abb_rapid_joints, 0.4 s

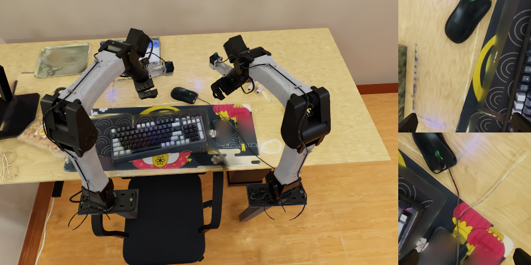R joints 21 103 88 -54 -7 -16, 384 -139 157, 29 25 -92, 63 -78 -1, 94. L joints -22 107 101 -64 1 55, 398 145 182, 30 -15 -94, -93 -24 -26, 95. Camera -165 -25 862, 46 -1 -89, -4 -100 -1
T_ROB_R: MoveAbsJ [21.1,102.7,88.0,-53.8,-6.7,-16.4], vmax, fine, tool0;
T_ROB_R: g_MoveTo 93.9;
T_ROB_L: MoveAbsJ [-21.9,107.2,100.5,-63.6,1.3,54.6], vmax, fine, tool0;
T_ROB_L: g_MoveTo 94.6;

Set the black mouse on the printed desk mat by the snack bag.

T_ROB_R: MoveAbsJ [16.8,92.8,84.1,-60.9,-2.8,-10.1], vmax, fine, tool0;
T_ROB_R: g_MoveTo 94.6;
T_ROB_L: MoveAbsJ [-26.0,120.0,112.2,-64.5,1.0,70.3], vmax, fine, tool0;
